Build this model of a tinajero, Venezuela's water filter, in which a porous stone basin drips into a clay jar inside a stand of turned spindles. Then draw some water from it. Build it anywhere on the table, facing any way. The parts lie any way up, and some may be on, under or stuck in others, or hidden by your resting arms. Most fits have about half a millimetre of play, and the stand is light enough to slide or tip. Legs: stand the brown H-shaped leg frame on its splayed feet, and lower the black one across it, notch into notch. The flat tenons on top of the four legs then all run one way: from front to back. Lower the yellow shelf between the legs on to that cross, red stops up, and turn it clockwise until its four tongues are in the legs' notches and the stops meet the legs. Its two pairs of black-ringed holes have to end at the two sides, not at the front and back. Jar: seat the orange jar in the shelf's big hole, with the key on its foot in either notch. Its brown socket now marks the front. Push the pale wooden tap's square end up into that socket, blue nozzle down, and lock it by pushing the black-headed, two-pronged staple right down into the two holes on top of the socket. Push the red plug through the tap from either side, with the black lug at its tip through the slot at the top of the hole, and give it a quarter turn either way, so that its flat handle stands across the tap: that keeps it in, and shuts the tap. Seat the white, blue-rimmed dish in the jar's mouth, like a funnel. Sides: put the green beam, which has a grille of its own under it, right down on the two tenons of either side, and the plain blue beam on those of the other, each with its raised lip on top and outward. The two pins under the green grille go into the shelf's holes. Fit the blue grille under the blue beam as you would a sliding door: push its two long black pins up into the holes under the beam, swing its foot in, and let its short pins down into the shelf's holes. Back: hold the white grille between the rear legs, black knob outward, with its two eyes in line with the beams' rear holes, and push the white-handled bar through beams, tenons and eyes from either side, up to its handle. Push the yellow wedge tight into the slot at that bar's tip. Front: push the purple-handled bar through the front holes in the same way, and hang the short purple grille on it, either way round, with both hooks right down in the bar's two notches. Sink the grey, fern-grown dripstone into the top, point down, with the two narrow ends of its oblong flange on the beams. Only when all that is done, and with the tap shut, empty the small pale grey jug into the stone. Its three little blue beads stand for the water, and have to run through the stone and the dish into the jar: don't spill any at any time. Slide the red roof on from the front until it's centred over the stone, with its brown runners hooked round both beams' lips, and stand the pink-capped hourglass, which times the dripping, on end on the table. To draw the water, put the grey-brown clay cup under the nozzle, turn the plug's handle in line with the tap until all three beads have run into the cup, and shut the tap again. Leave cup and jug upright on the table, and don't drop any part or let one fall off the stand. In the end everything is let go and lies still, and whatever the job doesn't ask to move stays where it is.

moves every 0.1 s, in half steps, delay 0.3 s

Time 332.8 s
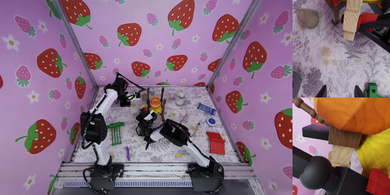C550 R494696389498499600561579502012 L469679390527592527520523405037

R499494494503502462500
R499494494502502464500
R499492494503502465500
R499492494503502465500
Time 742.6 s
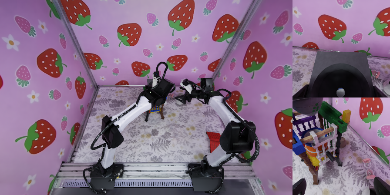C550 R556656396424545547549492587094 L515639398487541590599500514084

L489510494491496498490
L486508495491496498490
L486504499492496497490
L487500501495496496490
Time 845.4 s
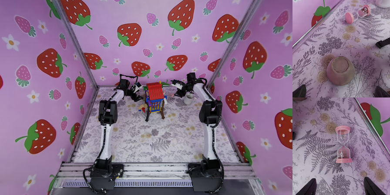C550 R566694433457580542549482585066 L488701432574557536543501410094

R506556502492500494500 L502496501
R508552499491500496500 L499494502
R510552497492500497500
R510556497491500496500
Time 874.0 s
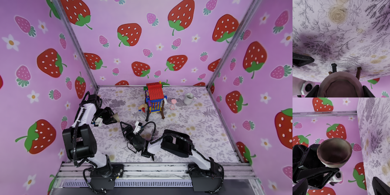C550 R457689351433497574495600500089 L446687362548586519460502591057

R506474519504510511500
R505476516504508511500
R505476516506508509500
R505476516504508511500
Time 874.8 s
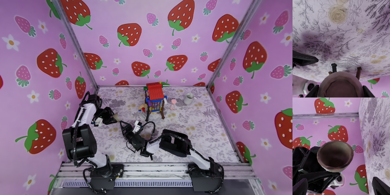C550 R457688354436493576492600502089 L446687362548586519460502591057

hold
R497504498
R497502498
hold
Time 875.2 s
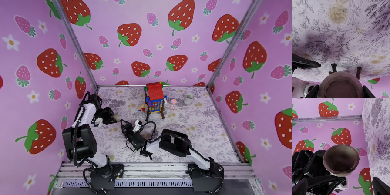C550 R457686354437492577490599503089 L446687362548586519460502591057

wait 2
R494500505500502497500
R487498515501504496500
R482500521503506492500
R481506526503508490500
R484514528501508488500
R485516531501508488500
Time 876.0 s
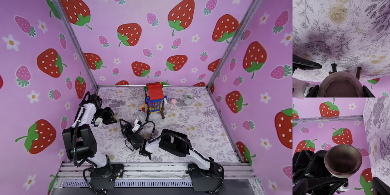C550 R455684355438490578489599504089 L446687362548586519460502591057

R486514532500506490500
R486512532499504492500
R492512524499502492500
R492512521499502492500
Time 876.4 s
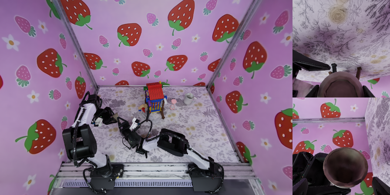C550 R451684359440490579491599506089 L446687362548586519460502591057

R491514518498502493500
R488512516498500493500
R490512517498500493500
R490510520
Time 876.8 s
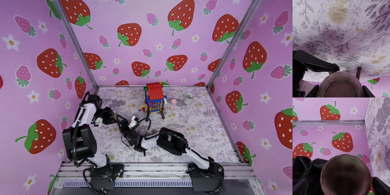C550 R450684363441490581492600506089 L446687362548586519460502591057

R489510519
R491512516
R493514510
R495514504
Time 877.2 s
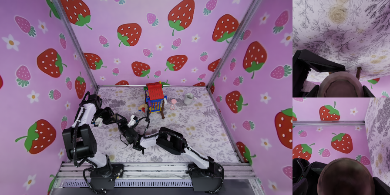C550 R449684365442491581493600506089 L446687362548586519460502591057

R496512502
R496510502
R496510502
R498508503
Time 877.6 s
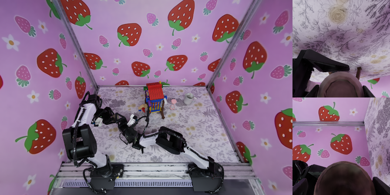C550 R448684366442492581494600506089 L446687362548586519460502591057

R499506502
hold
hold
hold
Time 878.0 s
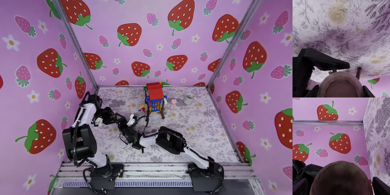C550 R448685367441493581496600505089 L446687362548586519460502591057

hold
R500498500500500503495
R500498500500500503495
R500498500500500503490
R500496500500500503490
R500494500500500503490
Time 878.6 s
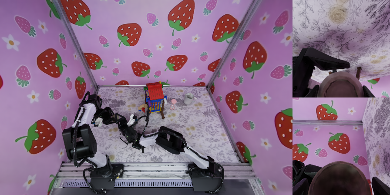C550 R448686367441493581496600505085 L446687362548586519460502591057

R500494500500500503490
R500494500500500503490
R501496498500500503490
R501498498500500500490
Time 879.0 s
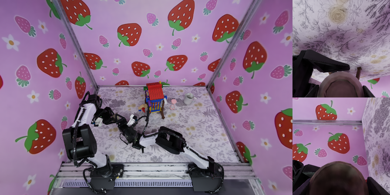C550 R448686367441493581496600505070 L446687362548586519460502591057

R501498498500500500495
R501498498500500500495
R501498498500500500495
R503498500500500500505
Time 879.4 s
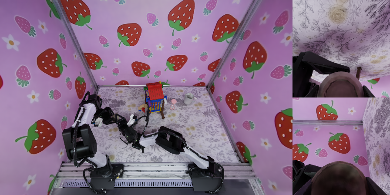C550 R448686367441493581496600505068 L446687362548586519460502591057

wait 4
L498500499500500500523
L498500499500500500523
L500500500500500500515
R500494500
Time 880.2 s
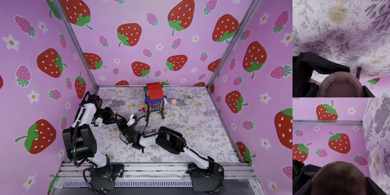C550 R448686367441493581496600505068 L446687362548586519460502591065

R499492502
R500492500
R498492499
R500494500
R500494500
R500494500
R498494499
R498494499
R500494500
R500494500
R500494500
R500494500
R498494499
R500494500
R499494502
R500494500 L491486496
R500494500 L483472493
R500496500 L477460488
R500494500 L473456483
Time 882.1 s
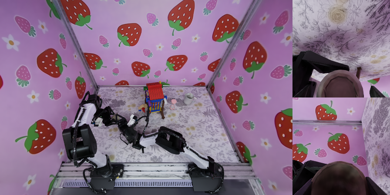C550 R448686367441494581496600505068 L445687362548586519460502592079

R500494500 L475456477
R500496500 L477456473
R499494502 L477456478497508500495
R500496500 L476458485500514500495
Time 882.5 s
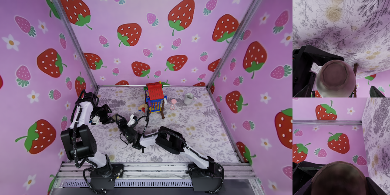C550 R448686366441494581496600505068 L441680363547585522459500591079

R499500494498502496500 L482466494506524499490
R500504490497502490500 L488476499510534500490
R500512493495506479500 L496482502514542501490
R503522500493510470500 L501482506519546501490
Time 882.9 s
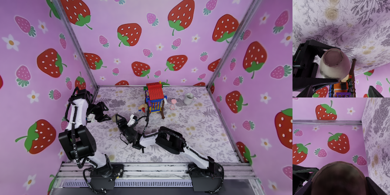C550 R448686366441494581496600505068 L437671363547585523462496593072

R505538504491516458500 L503484510523548502490
R505550504490518450500 L506488509526550502490
R509552504489520444500 L506490512528550503490
R515552503488520442500 L508492513529550501490
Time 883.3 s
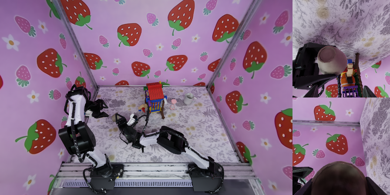C550 R448686367443500582504600503068 L436668366551583521482486597057

R523550502489520440500 L508492516530548503490
R530550503491522438500 L510494517532548504494
R539550501492522437500 L510494517532548504500
R543548499495522436500 L510496520534548505500
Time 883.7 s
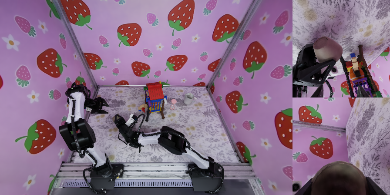C550 R449692369452517586527596496068 L436666369555581521505472596043

R548548498496520435500 L512496521534548505500
R554546498497520433500 L513498522534548505500
R557546497497518433500 L513498522535548506500
R561546495498518432500 L512500524535548506500
